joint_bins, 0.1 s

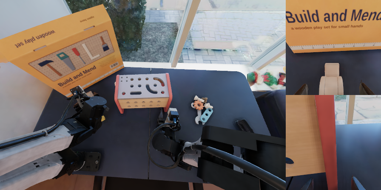R joints 72 118 22 63 71 34, 239 -84 45, 98 -3 -18, -3 -100 -4, 49. L joints -31 74 14 15 -56 -40, 276 311 83, 76 52 -39, 57 -82 1, 67. Camera 72 17 559, 44 4 -90, 5 -100 -2

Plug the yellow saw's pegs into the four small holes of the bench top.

136 116 126 104 133 142 139 128 128 128 128 128 128 184
